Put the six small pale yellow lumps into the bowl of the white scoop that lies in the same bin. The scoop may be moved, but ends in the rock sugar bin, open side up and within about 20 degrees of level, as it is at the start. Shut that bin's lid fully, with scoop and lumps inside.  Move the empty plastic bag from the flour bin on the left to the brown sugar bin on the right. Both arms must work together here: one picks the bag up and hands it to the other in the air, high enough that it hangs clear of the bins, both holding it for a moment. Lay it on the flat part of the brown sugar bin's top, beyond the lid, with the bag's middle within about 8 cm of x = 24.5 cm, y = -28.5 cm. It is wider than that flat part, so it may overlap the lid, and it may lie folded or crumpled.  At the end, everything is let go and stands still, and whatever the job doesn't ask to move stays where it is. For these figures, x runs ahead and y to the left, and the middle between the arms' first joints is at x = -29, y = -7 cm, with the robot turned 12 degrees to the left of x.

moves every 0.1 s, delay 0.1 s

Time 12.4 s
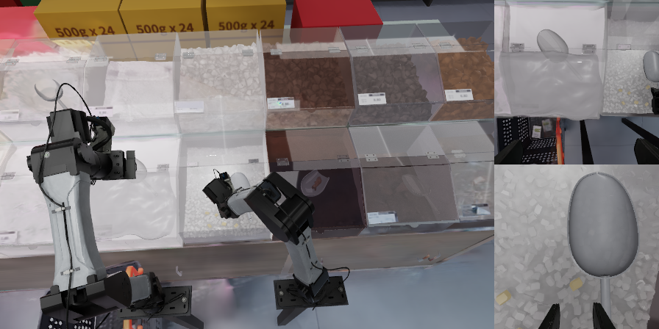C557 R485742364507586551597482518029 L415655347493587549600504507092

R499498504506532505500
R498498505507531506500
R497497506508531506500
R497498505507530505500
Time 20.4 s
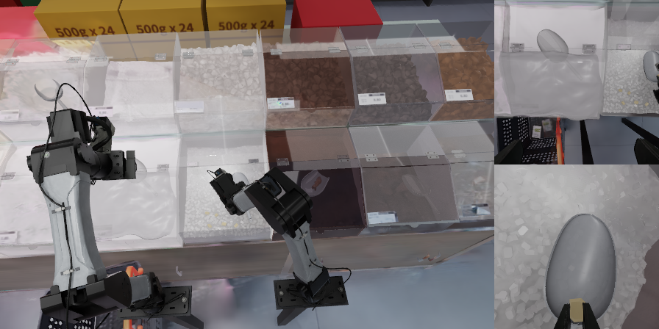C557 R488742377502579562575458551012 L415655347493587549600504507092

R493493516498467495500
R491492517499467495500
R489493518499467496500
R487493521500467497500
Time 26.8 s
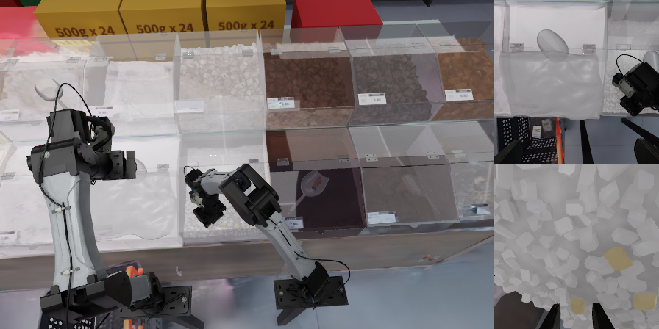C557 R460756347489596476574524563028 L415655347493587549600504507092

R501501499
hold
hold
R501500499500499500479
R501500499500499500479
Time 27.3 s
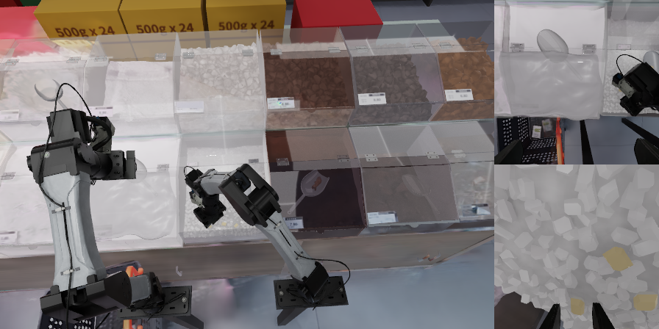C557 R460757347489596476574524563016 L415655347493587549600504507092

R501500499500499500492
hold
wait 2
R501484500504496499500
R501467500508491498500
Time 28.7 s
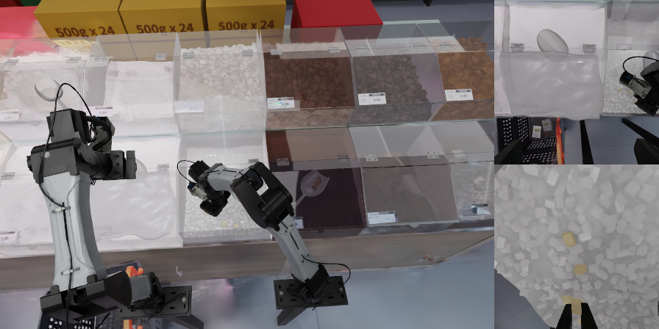C557 R468746358495600502550501587009 L415655347493587549600504507092

R532483540522478494500
R533484539522478494500
R534485538521478493500
R534485536520478492500
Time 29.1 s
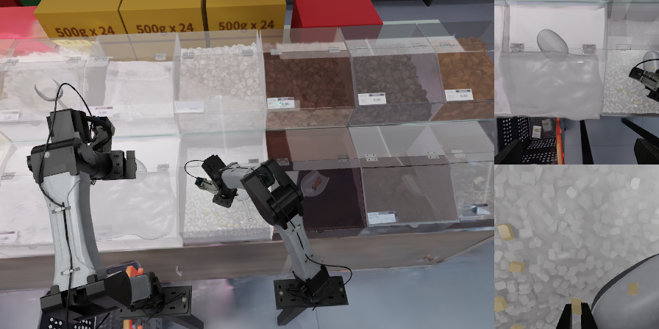C557 R478745372493597524529479593009 L415655347493587549600504507092

R532485535520478492500
R530484532519480493500
R523485523514484493500
R517492516510488494500
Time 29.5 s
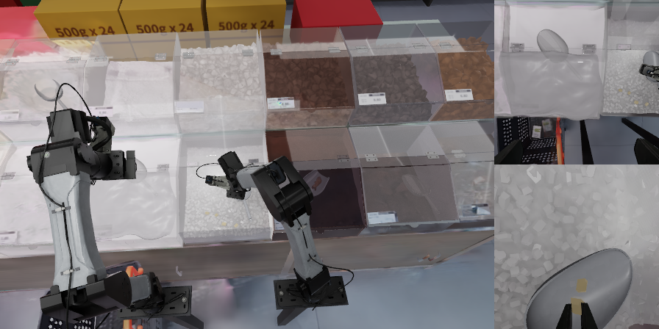C557 R486745382490591539510461592009 L415655347493587549600504507092

R511497513509491496500
R511501511508493497500
R512505507505495496500
R512508503503496496500
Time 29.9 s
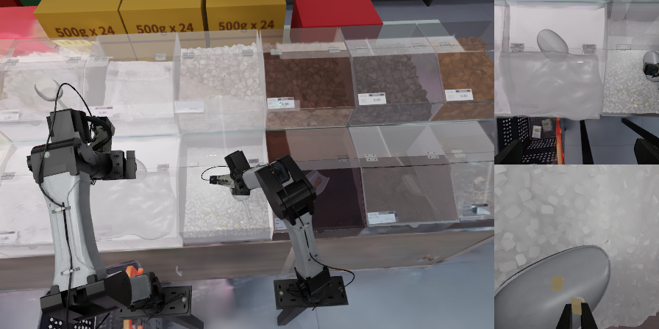C557 R488745387487587548502452588009 L415655347493587549600504507092

R509509500501498496500
R508511498499499497500
R507511498
R506512499
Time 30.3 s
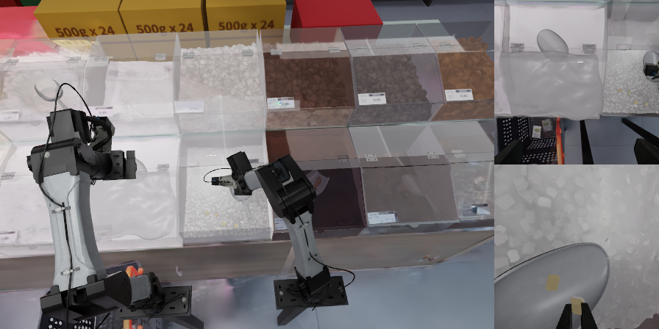C557 R489747388487587548499451587009 L415655347493587549600504507092

R506511498
R506511497
R506508497
R505506498
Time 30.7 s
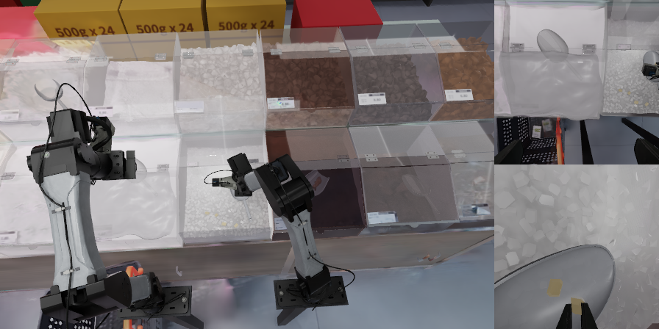C557 R489749388487587548499451587009 L415655347493587549600504507092

R505504498
R505504498
R505503498
R505503498
R505503498
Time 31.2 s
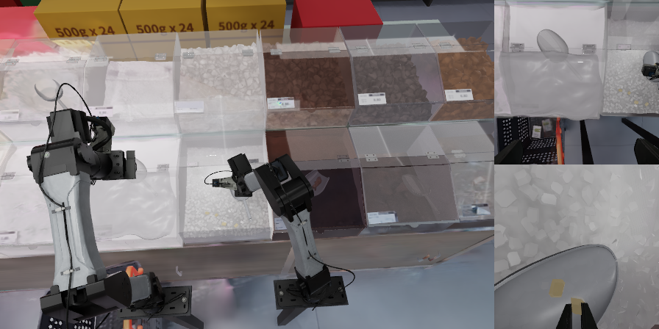C557 R489750387488587548499452587009 L415655347493587549600504507092

R504502499
R502501500
hold
hold
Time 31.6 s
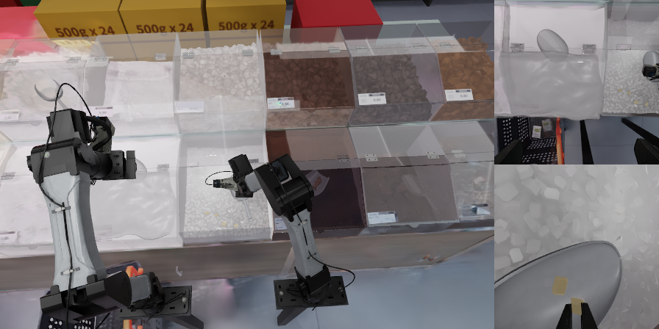C557 R490750387488587547499452588009 L415655347493587549600504507092

hold
R499484499500500500519
R498468498500500500519
R485466492498501505511
R468462491500501510500
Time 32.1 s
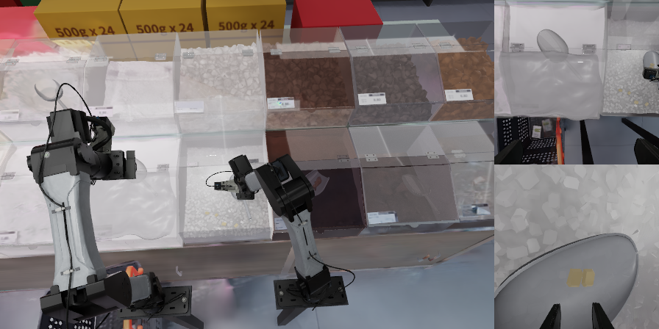C557 R492749383491590542498457590028 L415655347493587549600504507092

R459468486498502514500
R451475480496502516500
R449477478495502517500
R450478477494503517500
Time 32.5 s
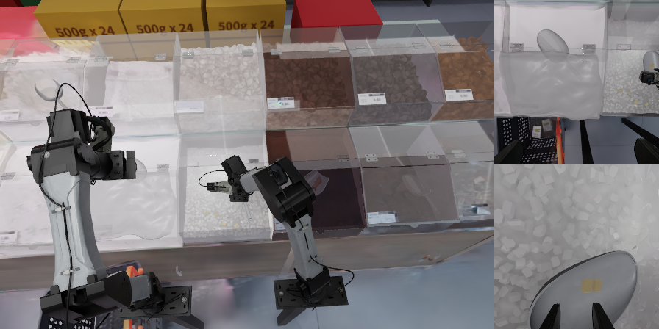C557 R482747377484591537503463593028 L415655347493587549600504507092

R461478485496503514500
R461477485495503515500
R459477483495503516500
R451477478494502517500
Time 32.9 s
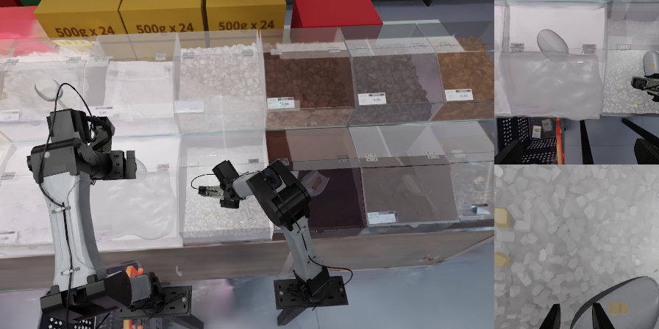C557 R474747370477592531508470595028 L415655347493587549600504507092

R459477484496501515500
R461485485495502516500
R462493486494503516500
R464499482492502515500
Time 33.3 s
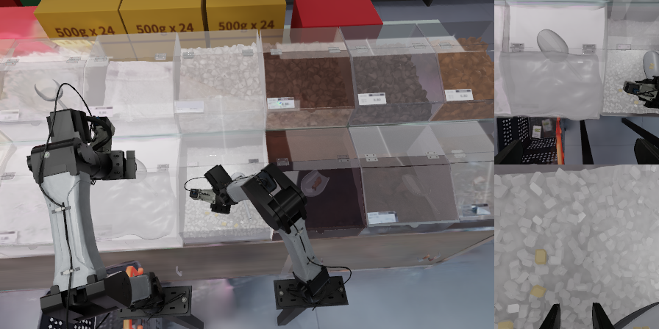C557 R464746365466590528514476596028 L415655347493587549600504507092

R474512481491501512500
R484519485491501509500
R491521487492500506500
R493517489493500505500
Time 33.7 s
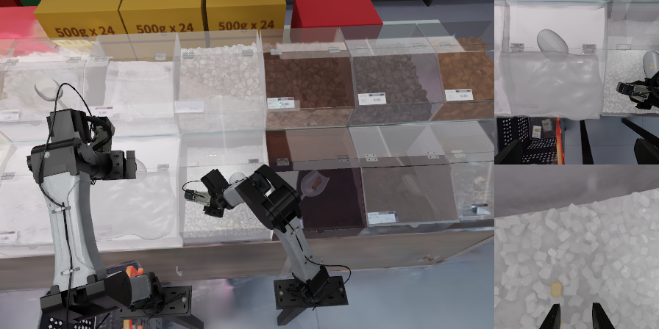C557 R458751362459588523517482597028 L415655347493587549600504507092

R493512491495500505500
R494507493495500504500
R495507493496500503500
R495506494497500503500
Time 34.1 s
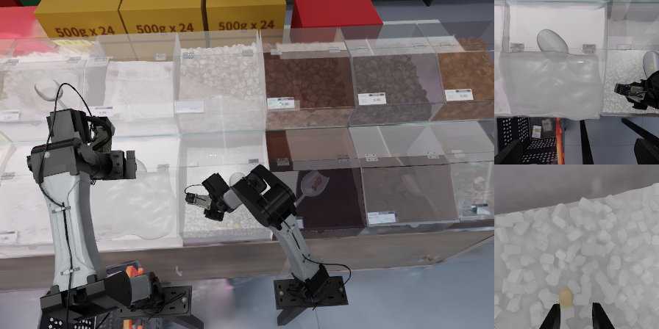C557 R458755361457588521517485597028 L415655347493587549600504507092

R495507495497500503500
R496505494497499502500
R496505494497499502500
R495503495498499502500
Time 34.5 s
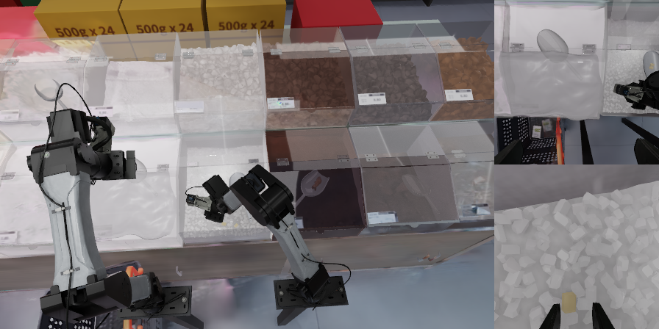C557 R458757361456588520517486597028 L415655347493587549600504507092

R495502495
R496502495
R496502495
R496502495
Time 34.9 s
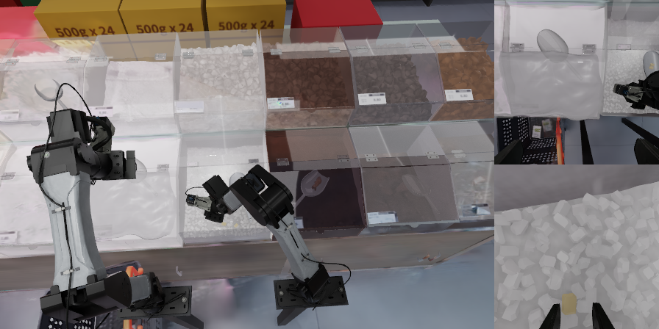C557 R457757361456587521517486597028 L415655347493587549600504507092

R496502495
R497502495
R497501496
R498501497
R499501498
hold
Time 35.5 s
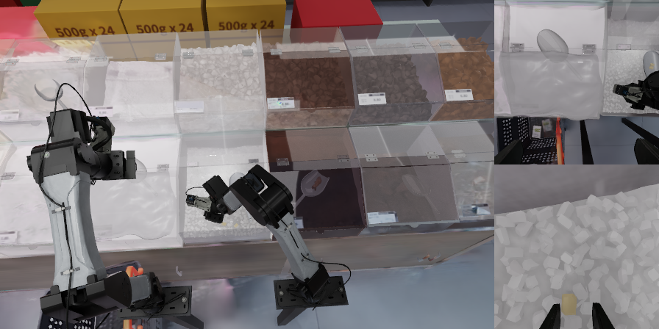C557 R457757360455587519517488598028 L415655347493587549600504507092

hold
hold
hold
R500500500500500500479
R500500501500500500479
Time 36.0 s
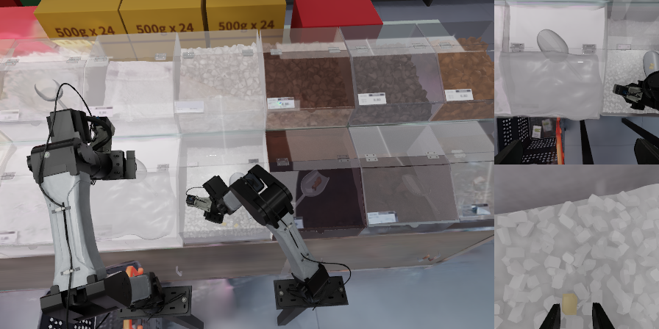C557 R457757360455587518517488598016 L415655347493587549600504507092

R500499501500500500492
hold
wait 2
R500482501501501499500
R500464501502501498500
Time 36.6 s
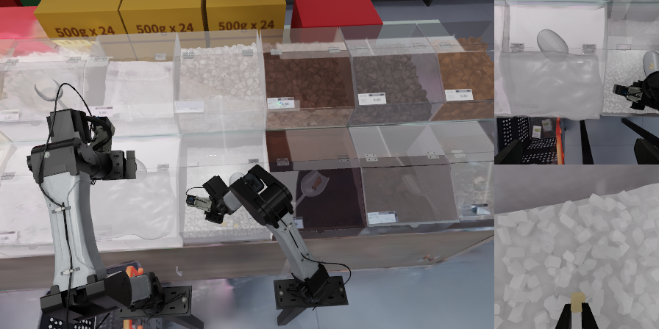C557 R457758359455588518517489598010 L415655347493587549600504507092

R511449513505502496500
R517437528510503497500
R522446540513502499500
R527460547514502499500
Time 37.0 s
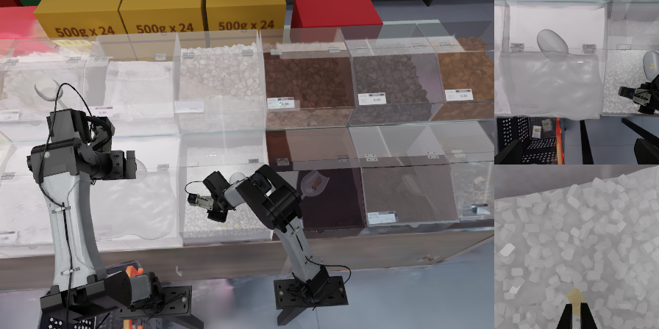C557 R464748360463591517518489598005 L415655347493587549600504507092

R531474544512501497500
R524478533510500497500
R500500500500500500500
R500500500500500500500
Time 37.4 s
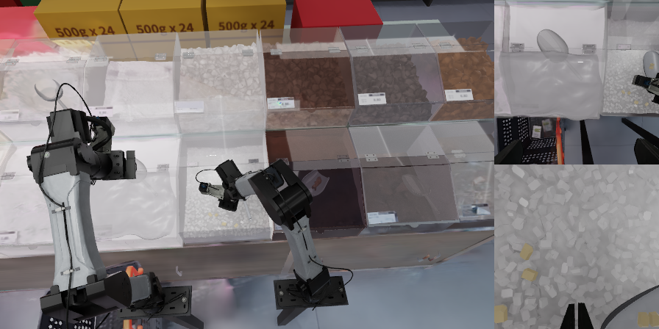C557 R473747368467592522521485597005 L415655347493587549600504507092

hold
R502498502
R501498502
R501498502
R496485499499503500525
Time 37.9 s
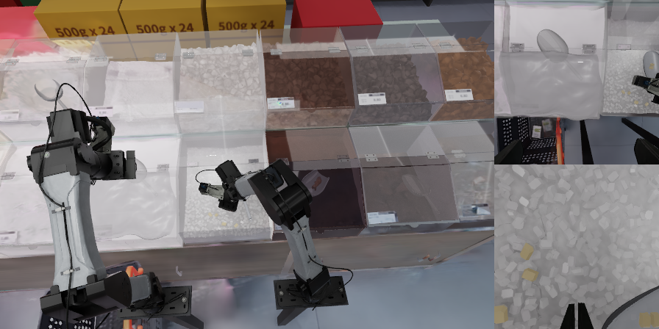C557 R473748367467592521521485597005 L415655347493587549600504507092

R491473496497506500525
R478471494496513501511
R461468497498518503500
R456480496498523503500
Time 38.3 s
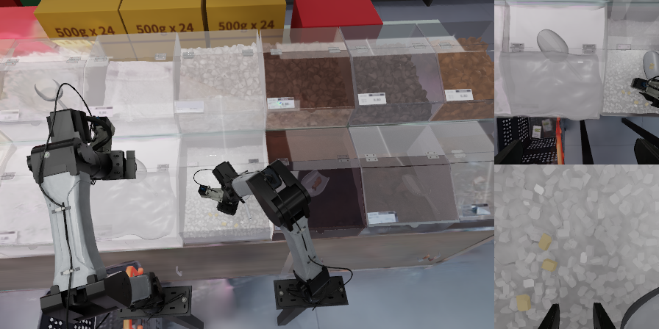C557 R470747360474596513528494596029 L415655347493587549600504507092

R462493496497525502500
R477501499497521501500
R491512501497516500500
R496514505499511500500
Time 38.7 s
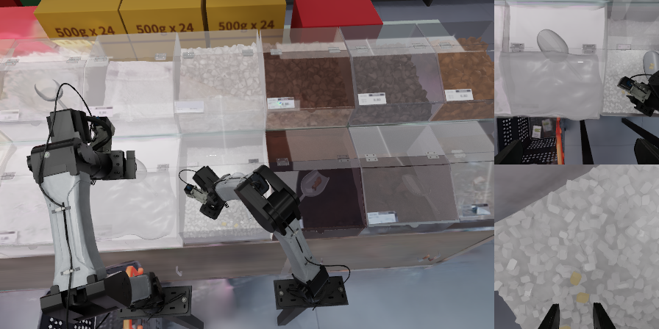C557 R461747357475596513543499590029 L415655347493587549600504507092

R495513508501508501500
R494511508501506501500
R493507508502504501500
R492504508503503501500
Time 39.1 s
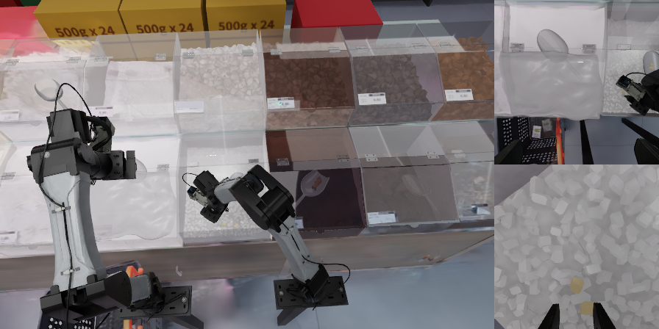C557 R462755357478597511551502586029 L415655347493587549600504507092

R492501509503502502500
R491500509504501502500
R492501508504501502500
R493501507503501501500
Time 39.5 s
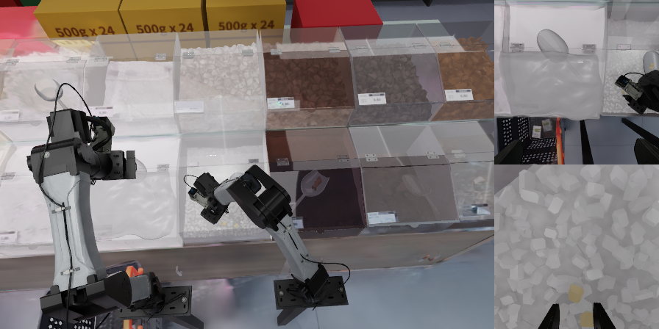C557 R462757357477597512552502585029 L415655347493587549600504507092

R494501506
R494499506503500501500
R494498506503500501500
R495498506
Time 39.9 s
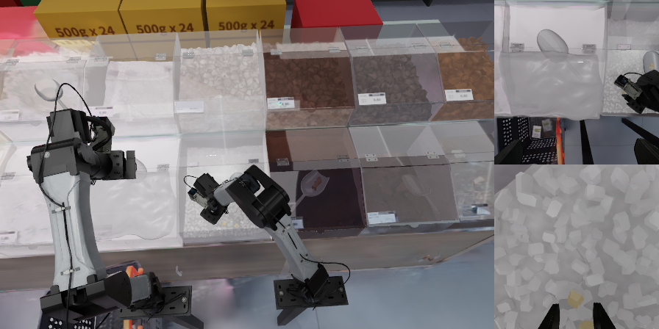C557 R461758358476596512552502585029 L415655347493587549600504507092

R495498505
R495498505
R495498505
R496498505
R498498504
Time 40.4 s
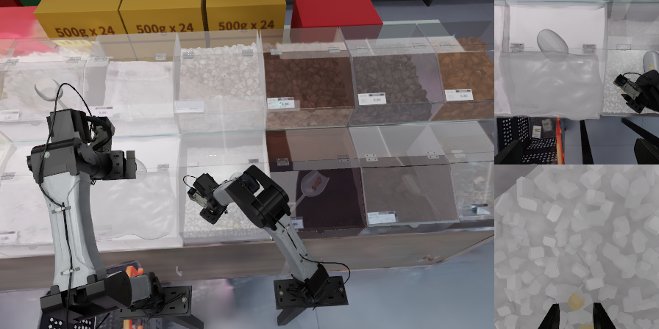C557 R461758358476596513552501585029 L415655347493587549600504507092

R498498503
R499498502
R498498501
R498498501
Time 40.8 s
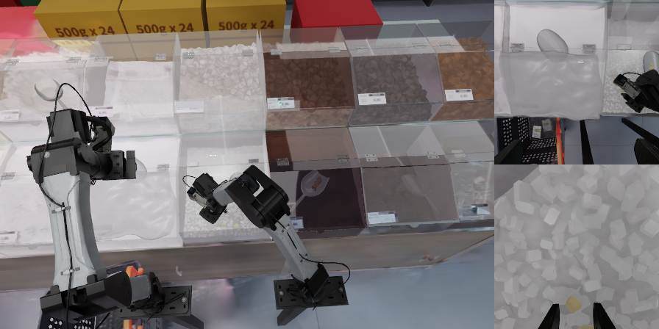C557 R461758359477596514552500585029 L415655347493587549600504507092

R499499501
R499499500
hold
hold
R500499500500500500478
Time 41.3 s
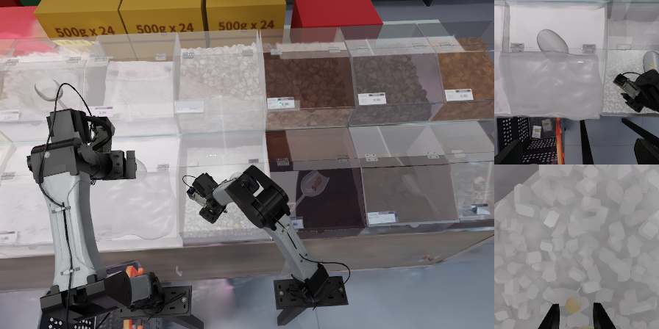C557 R460758359476596515552500585029 L415655347493587549600504507092

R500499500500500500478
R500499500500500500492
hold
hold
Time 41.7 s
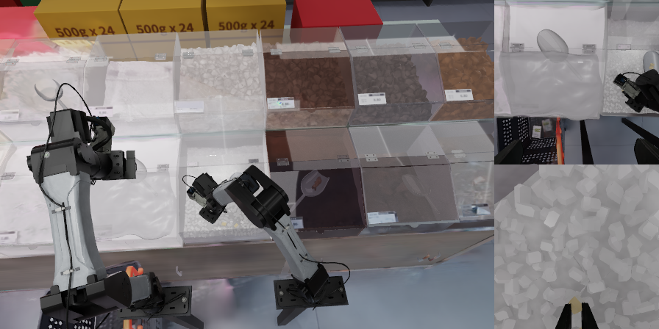C557 R460758359476596515552500585010 L415655347493587549600504507092

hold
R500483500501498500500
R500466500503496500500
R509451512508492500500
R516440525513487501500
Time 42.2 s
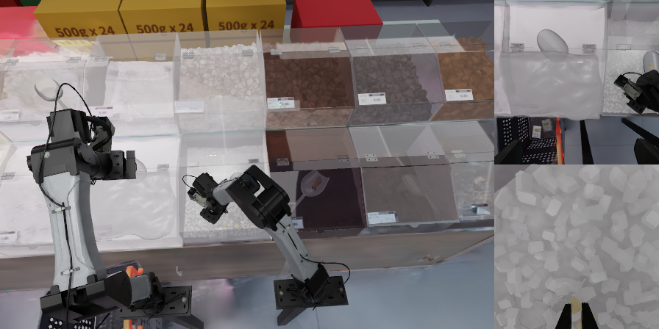C557 R461753358478597514550499586010 L415655347493587549600504507092

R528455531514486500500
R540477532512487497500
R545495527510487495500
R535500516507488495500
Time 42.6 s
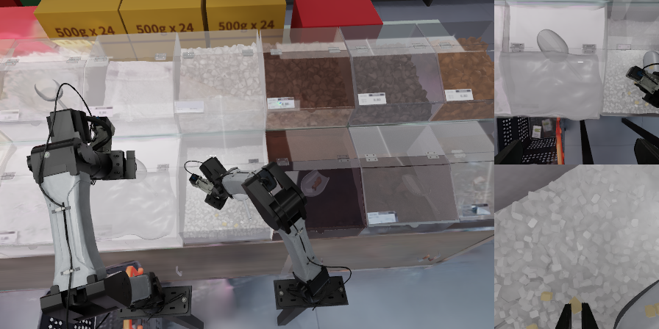C557 R469742369474594524541488590010 L415655347493587549600504507092

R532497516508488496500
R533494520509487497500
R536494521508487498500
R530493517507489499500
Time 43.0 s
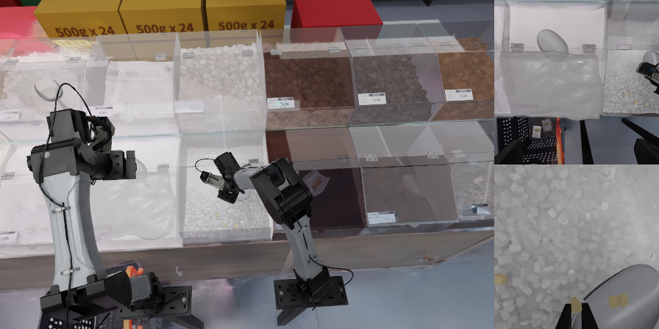C557 R479743378476592529532479592010 L415655347493587549600504507092

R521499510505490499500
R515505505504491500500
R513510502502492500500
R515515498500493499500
